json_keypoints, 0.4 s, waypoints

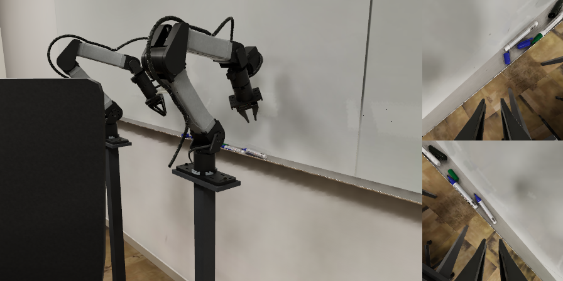R 233 -267 141, 51 15 -85, 69 -66 30, 22. L 220 241 105, 49 -17 -85, -60 -77 -20, 26. Camera -624 -1083 330, 63 75 -22, 77 -64 0
{"right": {"points": [171.8, -284.9, 242.9, 218.3, -253.4, 134.8, 247.2, -281.0, 147.3]}, "left": {"points": [160.3, 261.7, 207.5, 205.8, 223.6, 100.7, 233.4, 258.9, 109.6]}}

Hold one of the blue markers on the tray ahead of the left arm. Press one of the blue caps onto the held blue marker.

{"right": {"points": [181.6, -240.6, 177.1, 237.3, -201.2, 76.3, 268.7, -219.3, 94.9]}, "left": {"points": [168.4, 222.7, 149.5, 242.0, 180.1, 61.9, 264.7, 216.6, 74.7]}}
